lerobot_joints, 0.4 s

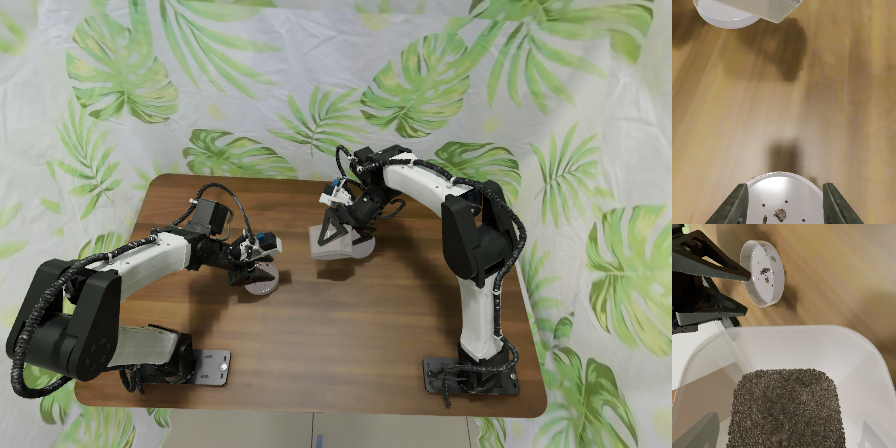R joints 31 121 94 -70 -50 -5, 260 -4 111, -46 62 -64, 31 -56 -77, 82. L joints -13 78 32 -25 43 58, 213 144 59, 9 -71 -70, -98 -17 5, 45. Camera -122 -2 835, 51 -1 -86, 3 -100 3
{"right_j1.pos": 30.7, "right_j2.pos": 120.9, "right_j3.pos": 94.3, "right_j4.pos": -70.5, "right_j5.pos": -50.2, "right_j6.pos": -4.8, "right_grip.pos": 87, "left_j1.pos": -13.0, "left_j2.pos": 77.8, "left_j3.pos": 32.0, "left_j4.pos": -24.6, "left_j5.pos": 42.6, "left_j6.pos": 58.3, "left_grip.pos": 48}

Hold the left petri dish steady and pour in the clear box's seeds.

{"right_j1.pos": 23.3, "right_j2.pos": 112.6, "right_j3.pos": 87.4, "right_j4.pos": -62.8, "right_j5.pos": -44.0, "right_j6.pos": -20.7, "right_grip.pos": 82, "left_j1.pos": -27.5, "left_j2.pos": 81.1, "left_j3.pos": 43.9, "left_j4.pos": -25.4, "left_j5.pos": 29.9, "left_j6.pos": 45.3, "left_grip.pos": 46}
